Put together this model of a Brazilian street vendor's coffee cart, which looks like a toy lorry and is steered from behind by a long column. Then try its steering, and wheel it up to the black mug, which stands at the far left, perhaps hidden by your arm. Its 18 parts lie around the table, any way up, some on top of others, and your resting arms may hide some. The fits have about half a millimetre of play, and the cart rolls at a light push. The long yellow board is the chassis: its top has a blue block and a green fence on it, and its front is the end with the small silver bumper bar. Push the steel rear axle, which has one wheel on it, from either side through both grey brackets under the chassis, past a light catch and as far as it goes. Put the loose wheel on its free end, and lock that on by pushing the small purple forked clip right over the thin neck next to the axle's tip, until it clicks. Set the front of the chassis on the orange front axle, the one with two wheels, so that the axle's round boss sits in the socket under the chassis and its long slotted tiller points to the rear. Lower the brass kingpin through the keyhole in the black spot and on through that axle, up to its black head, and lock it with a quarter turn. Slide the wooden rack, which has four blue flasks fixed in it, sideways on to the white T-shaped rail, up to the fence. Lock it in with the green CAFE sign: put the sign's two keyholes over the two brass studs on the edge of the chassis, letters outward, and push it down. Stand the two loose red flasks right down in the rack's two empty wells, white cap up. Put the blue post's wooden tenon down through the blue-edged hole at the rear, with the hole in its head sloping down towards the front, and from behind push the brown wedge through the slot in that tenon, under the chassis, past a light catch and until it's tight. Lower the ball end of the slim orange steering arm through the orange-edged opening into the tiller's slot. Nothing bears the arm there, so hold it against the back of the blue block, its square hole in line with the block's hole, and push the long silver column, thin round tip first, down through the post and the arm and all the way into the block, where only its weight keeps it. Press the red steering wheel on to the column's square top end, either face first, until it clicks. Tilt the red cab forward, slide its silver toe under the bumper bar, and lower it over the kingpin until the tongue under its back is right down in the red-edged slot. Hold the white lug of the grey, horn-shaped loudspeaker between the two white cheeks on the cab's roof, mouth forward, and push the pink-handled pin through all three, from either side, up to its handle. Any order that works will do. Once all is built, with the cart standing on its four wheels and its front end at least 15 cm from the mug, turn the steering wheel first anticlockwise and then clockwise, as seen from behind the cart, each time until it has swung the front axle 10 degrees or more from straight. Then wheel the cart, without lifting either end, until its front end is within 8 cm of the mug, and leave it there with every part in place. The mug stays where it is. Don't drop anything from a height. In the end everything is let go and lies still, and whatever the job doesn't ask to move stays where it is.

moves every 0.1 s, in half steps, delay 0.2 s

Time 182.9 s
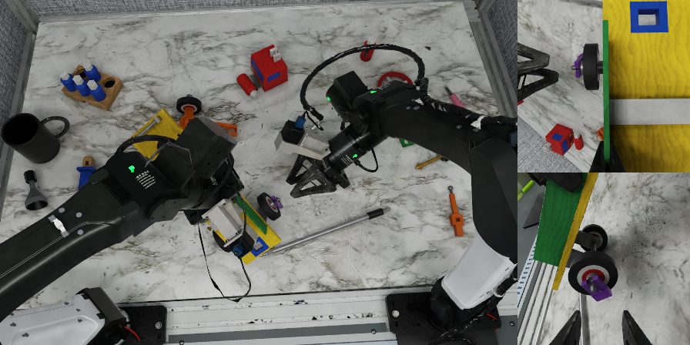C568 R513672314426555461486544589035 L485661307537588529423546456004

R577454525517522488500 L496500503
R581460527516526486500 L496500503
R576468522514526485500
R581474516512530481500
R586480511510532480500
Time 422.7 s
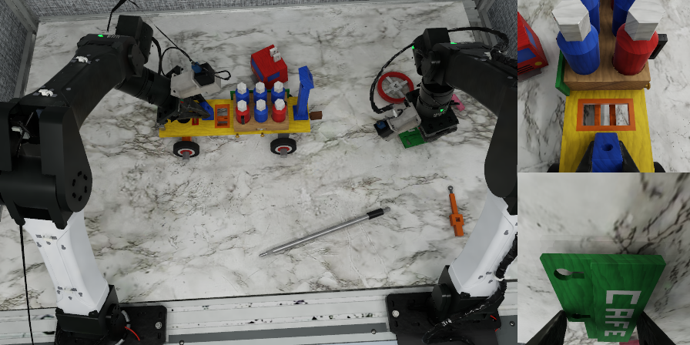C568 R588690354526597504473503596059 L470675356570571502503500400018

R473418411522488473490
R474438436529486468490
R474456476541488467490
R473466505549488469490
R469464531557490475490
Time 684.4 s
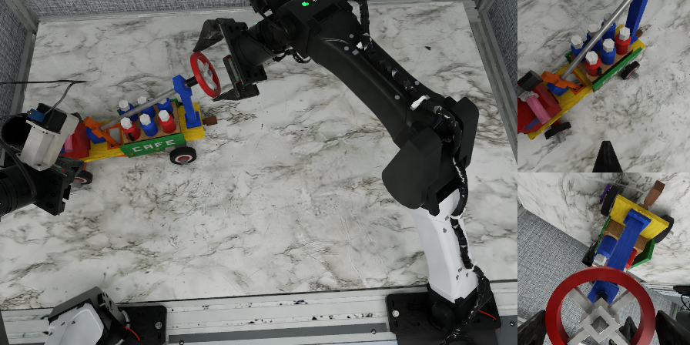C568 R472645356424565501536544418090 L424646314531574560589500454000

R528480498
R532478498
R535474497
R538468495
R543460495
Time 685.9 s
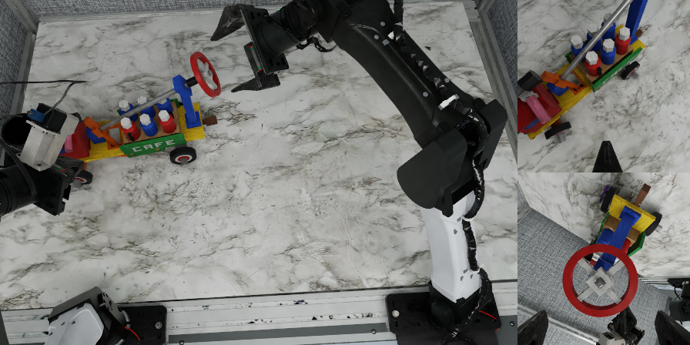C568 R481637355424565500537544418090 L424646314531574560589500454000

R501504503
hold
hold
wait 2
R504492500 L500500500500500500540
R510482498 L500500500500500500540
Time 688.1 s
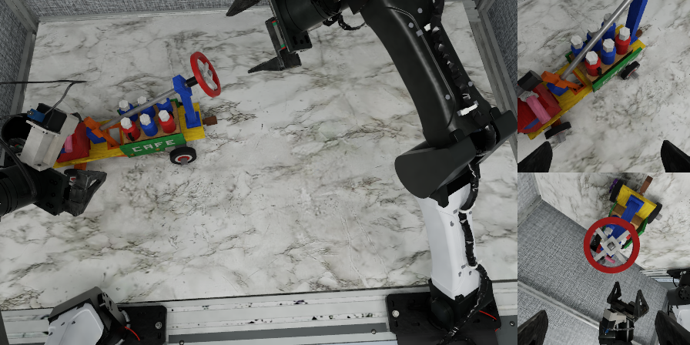C568 R489623354422563502536547420090 L424646314531574560589500454090

R497536505491500496500
R497534505492500494500
R497510505
R498502504
hold
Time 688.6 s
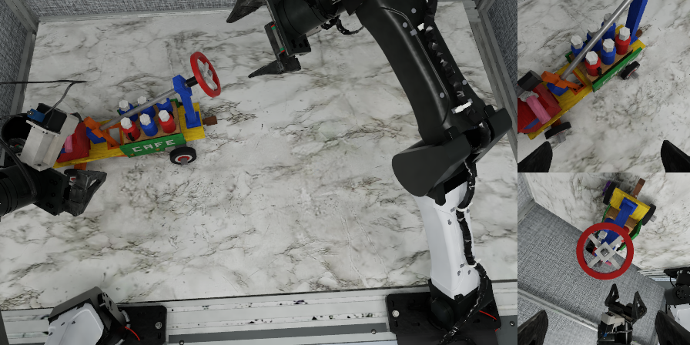C568 R488626355423564500537544418090 L424646314531574560589500454090

hold
hold
hold
hold
hold
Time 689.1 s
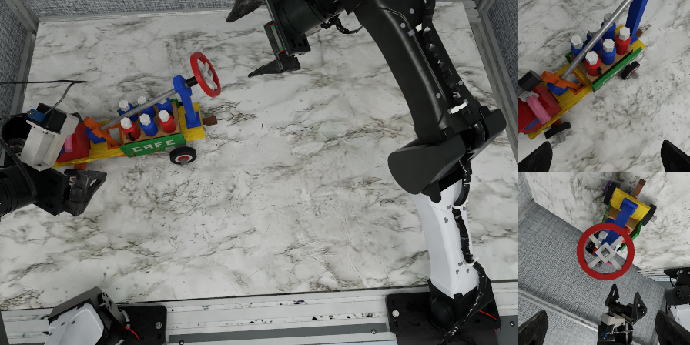C568 R488626355423564500537544418090 L424646314531574560589500454090

hold
hold
hold
hold
hold
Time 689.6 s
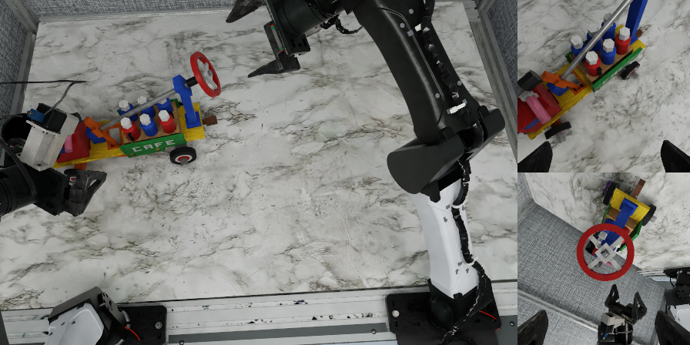C568 R488627355424564499537543418090 L424646314531574560589500454090

hold
hold
hold
hold
hold
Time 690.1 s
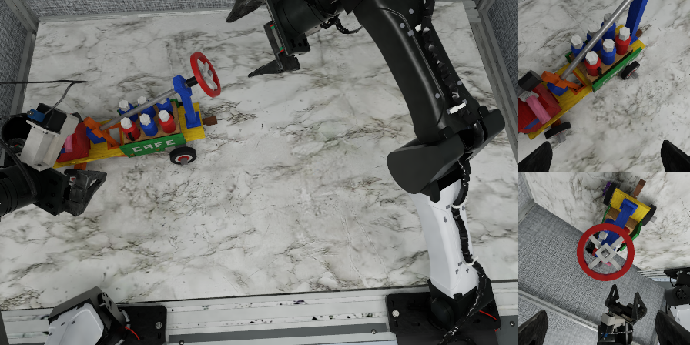C568 R488627355424565500537543418090 L424646314531574560589500454090

hold
hold
hold
hold
hold
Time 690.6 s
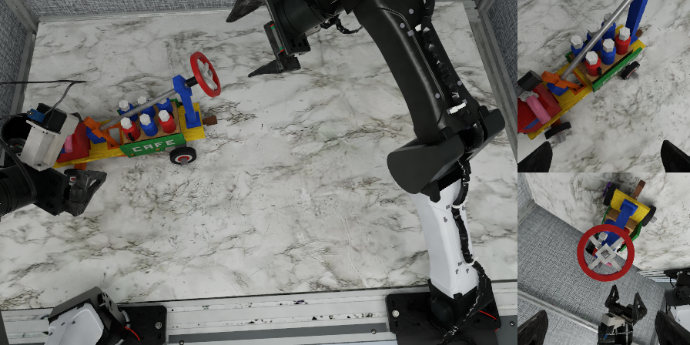C568 R488627355424565500537543418090 L424646314531574560589500454090

done
